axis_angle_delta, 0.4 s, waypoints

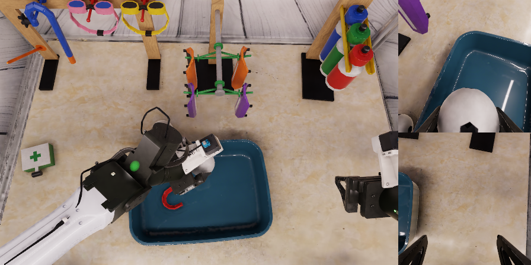R 252 -329 218, 52 6 -85, 10 -100 -1, 87. L 300 -4 136, 29 -62 -73, -91 -42 -1, 63. Camera 154 -4 754, 34 1 -94, 2 -100 0

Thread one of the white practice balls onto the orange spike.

right position: 0.0 0.0 0.0; gripper: 8.8
left position: 3.0 5.2 2.3; rotation: -0.35 -0.13 0.93 14.9; gripper: 4.9
